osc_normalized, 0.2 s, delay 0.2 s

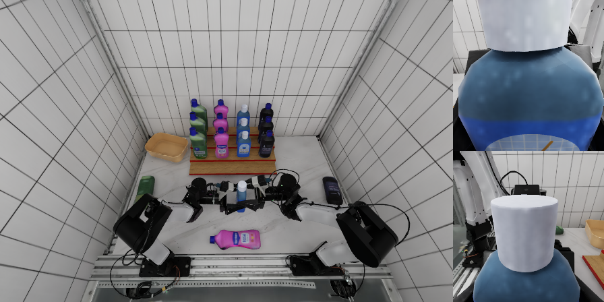R 217 1 223, 0 100 0, 100 0 -1, 71. L 217 -7 187, 1 -100 -2, -100 -1 -1, 73. Camera -120 54 889, 64 0 -76, 0 -100 -1

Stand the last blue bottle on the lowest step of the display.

[0.002, -0.002, -0.048, -0.030, 0.038, 0.009, -1.00, 0.003, -0.001, 0.044, -0.020, -0.036, 0.000, -0.24]
